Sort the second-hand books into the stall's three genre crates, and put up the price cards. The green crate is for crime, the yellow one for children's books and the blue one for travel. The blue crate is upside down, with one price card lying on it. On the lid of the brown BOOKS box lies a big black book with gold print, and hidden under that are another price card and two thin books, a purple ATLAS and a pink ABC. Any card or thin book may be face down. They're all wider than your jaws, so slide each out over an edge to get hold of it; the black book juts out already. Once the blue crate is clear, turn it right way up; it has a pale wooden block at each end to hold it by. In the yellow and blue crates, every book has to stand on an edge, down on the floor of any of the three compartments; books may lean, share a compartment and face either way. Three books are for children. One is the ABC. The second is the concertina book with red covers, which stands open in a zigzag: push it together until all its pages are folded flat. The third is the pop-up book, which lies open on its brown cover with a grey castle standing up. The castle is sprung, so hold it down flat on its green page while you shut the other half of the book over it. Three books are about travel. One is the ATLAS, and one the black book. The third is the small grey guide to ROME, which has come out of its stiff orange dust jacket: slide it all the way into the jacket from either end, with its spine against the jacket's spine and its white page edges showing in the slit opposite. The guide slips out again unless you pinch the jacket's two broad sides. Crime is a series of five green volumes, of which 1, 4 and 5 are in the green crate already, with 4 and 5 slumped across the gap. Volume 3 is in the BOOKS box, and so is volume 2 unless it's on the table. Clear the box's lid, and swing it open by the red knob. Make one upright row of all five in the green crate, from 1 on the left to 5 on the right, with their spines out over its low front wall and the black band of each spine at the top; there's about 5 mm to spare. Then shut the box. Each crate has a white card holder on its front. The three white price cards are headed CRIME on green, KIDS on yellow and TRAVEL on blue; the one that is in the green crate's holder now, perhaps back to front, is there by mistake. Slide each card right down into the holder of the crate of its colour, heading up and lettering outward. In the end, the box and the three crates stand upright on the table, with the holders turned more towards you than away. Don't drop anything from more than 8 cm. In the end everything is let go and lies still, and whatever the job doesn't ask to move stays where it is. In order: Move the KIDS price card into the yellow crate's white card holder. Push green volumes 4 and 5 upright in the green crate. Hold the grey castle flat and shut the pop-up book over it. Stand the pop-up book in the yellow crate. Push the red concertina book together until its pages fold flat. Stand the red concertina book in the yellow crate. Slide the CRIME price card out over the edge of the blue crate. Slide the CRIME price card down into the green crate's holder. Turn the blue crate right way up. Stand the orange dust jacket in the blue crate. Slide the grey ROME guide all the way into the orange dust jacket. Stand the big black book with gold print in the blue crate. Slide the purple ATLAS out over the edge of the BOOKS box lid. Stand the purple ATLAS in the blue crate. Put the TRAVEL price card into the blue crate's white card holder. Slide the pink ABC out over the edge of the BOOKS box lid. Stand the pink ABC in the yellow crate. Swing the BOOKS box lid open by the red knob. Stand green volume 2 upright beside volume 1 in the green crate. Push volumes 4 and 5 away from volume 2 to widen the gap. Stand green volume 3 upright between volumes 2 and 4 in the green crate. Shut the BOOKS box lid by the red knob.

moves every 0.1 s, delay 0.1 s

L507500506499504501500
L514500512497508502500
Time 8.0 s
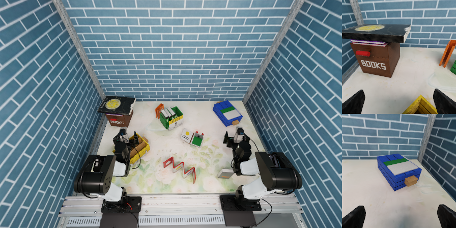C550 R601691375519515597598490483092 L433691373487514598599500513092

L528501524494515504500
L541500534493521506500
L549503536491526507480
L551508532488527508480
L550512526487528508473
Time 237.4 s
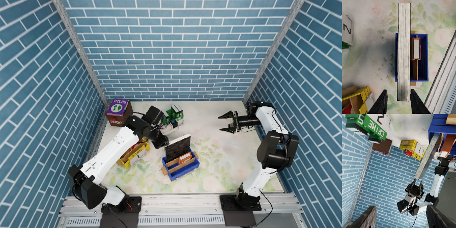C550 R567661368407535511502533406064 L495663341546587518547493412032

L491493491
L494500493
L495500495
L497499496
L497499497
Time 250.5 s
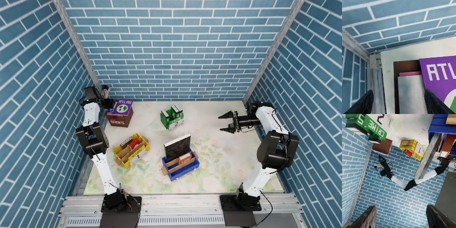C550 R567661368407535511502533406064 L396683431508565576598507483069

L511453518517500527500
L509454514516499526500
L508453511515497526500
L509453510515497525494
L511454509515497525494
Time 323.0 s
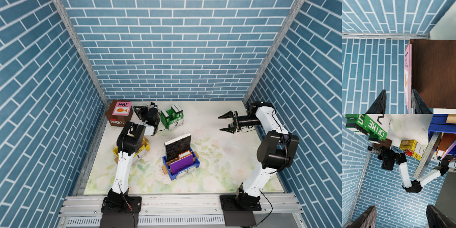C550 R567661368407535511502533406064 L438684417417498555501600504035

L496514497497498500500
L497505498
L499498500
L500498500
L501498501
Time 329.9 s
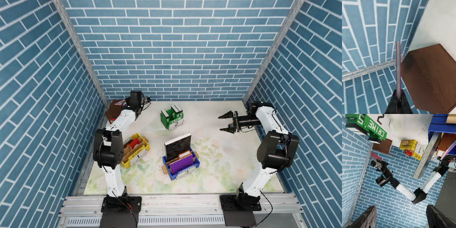C550 R567661368407535511502533406064 L433670419459549577522587456005

L509479473493508482496
L511481467491508480496
L512483463489508479496
L514484455487507475496
L516485448485506473496
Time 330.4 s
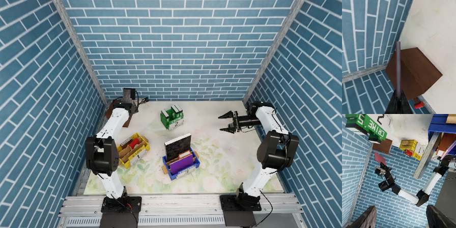C550 R567661368407535511502533406064 L437667409479566572536574443005

L519490438481504469496
L522493430478503467496
L522499426474500467496
L523503423472498467496
L521507426470495470496
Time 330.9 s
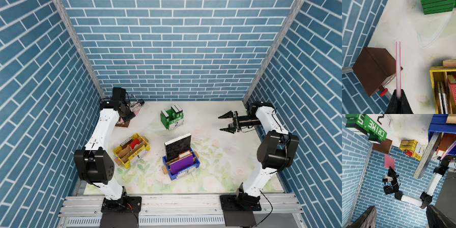C550 R567661368407535511502533406064 L441665387507584554557541428005

L520510428470494473496
L516513436472493478496
L514515443474494482496
L510517452477495487496
L507517461480496491496
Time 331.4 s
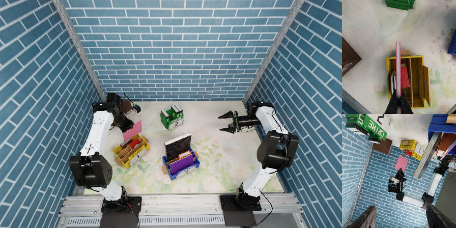C550 R567661368407535511502533406064 L446670366527593527569501428005

L505510472487498494496
L505504481492499495496
L504500487495500496496
L503499489497500496496
L503499490497500497496
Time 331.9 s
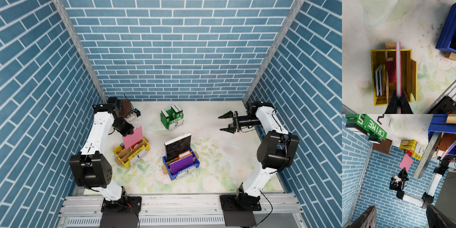C550 R567661368407535511502533406064 L447674360530594517571490431005

L503499491497500497496
L503498492498500497496
L502498494
L501499496
L501500498
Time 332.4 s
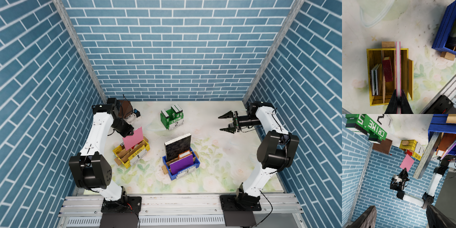C550 R567661368407535511502533406064 L447673358533593515571486431005

hold
hold
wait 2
L499508498499501501496
L498516496499501502496
L499523495499501502496
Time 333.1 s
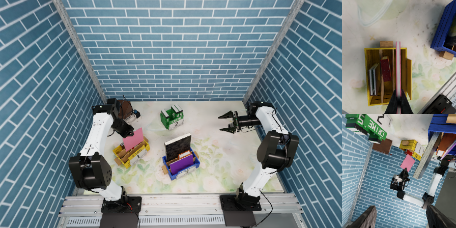C550 R567661368407535511502533406064 L448675357533593514571485432005

L499525498500501503496
L502524504502501503496
L505523509503501503496
L505521511505500502496
L504520511506500501496
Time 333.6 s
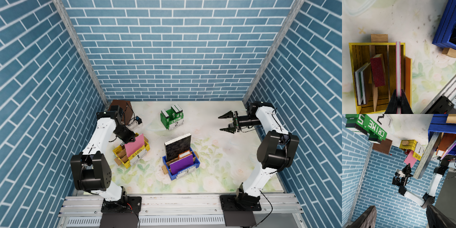C550 R567661368407535511502533406064 L449685354534594510571482432005

L500519507507499500496
L497516505508499498496
L496513503510498496496
L495511503511498495496
L495510504511499495496
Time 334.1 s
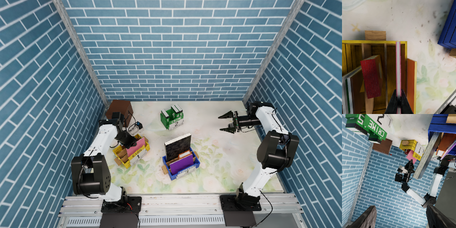C550 R567661368407535511502533406064 L449694352535593513572482433005

L497509505511501495496
L498509506510502495496
L499510506509502496496
L500505507508502498496
L501502508506502499496
